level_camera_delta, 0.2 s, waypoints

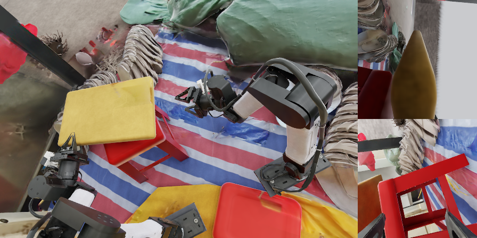R -145 658 362, -93 30 23, 27 95 -17, 78. L -494 529 210, -6 1 100, -7 -100 0, 17. Camera 883, -22 89 40, 97 24 0

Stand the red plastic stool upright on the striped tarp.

R515500500503502498501 L526512493502511508483
